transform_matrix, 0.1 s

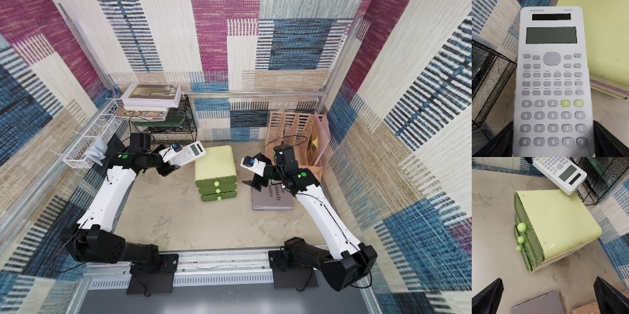R 278 -116 308, 44 72 -53, 90 -32 31, 90. L 373 220 280, 58 -37 -73, -78 -49 -38, 78. Camera -123 -54 893, 63 -2 -77, -3 -100 0
right matrix: -0.056 0.896 0.441 0.278 0.611 -0.319 0.725 -0.116 0.790 0.310 -0.529 0.308; gripper: 0.090
left matrix: 0.218 -0.785 0.580 0.373 -0.789 -0.492 -0.368 0.220 0.574 -0.377 -0.727 0.280; gripper: 0.078

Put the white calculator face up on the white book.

right matrix: -0.141 0.897 0.419 0.279 0.679 -0.221 0.701 -0.098 0.721 0.384 -0.577 0.315
left matrix: -0.021 -0.860 0.510 0.348 -0.807 -0.286 -0.516 0.176 0.590 -0.422 -0.688 0.300; gripper: 0.067
